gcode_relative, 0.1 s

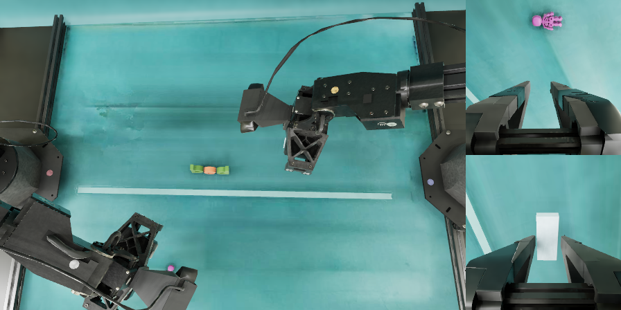R 63 -112 61, 0 1 -100, 98 -19 0, 20. L -161 182 79, 0 1 -100, -90 44 0, 17. Camera -137 11 692, 27 1 -96, 0 -100 -1

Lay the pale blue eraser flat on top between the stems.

T1 G91 G1 X-0.9 Y13.1 Z1.7 A0.0 B0.0 C0.9 S13.3
T2 G91 G1 X0.0 Y0.0 Z0.0 A0.0 B0.0 C0.0 S17.8
